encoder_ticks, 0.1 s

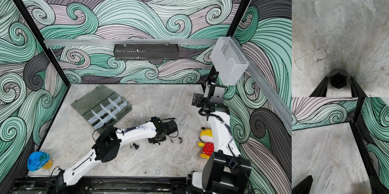R joints -14 78 66 -27 -3 -2, 400 -400 245, 76 -15 -64, -20 -98 0, 92. L joints -63 149 129 -67 -18 -73, 276 -130 15, 30 7 -95, 18 -98 -2, 37. Camera -109 -85 866, 64 1 -76, 1 -100 -1
1885,2939,2797,1744,2019,2027,92,1332,3745,3521,1289,1843,1215,37

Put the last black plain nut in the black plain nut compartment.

1885,2939,2797,1744,2019,2027,92,1337,3737,3516,1291,1851,1224,0
